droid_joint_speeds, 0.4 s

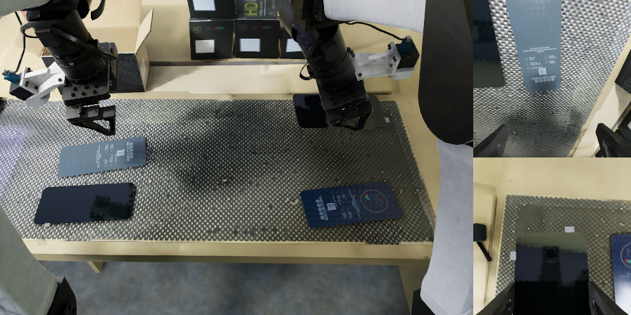R joints 19 115 90 -66 29 105, 381 -182 95, 15 -45 -88, -99 -10 -11, 73. L joints 1 101 81 -62 5 -98, 357 224 120, 14 -7 -99, 98 15 13, 92. Camera -90 2 559, 61 2 -79, 2 -100 -1

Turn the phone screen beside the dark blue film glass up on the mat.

[-0.02, 0.20, -0.28, 0.43, -0.05, -0.04, 0.33, 0.16, 0.16, -0.05, 0.23, 0.02, 0.09, 0.03]
